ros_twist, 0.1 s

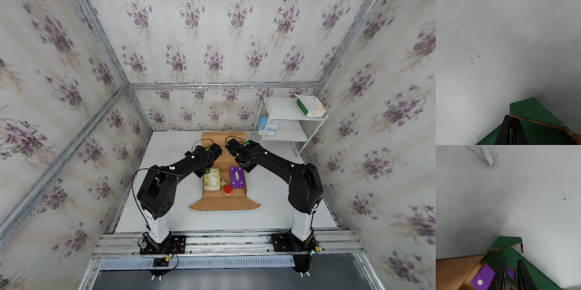R 357 -120 115, 33 -30 -89, -78 -61 -8, 14. L 348 161 81, 30 34 -89, 79 -61 4, 3. Camera -56 59 788, 64 -1 -77, -2 -100 1

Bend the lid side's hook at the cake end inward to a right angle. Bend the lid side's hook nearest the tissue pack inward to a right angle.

right_twist: {linear: {x: 0.022, y: 0.008, z: 0.009}, angular: {x: -0.09, y: -0.10, z: 0.69}}
right_gripper: {position: 0.015}
left_twist: {linear: {x: 0.000, y: 0.000, z: 0.000}, angular: {x: 0.00, y: 0.00, z: 0.00}}
left_gripper: {position: 0.000}
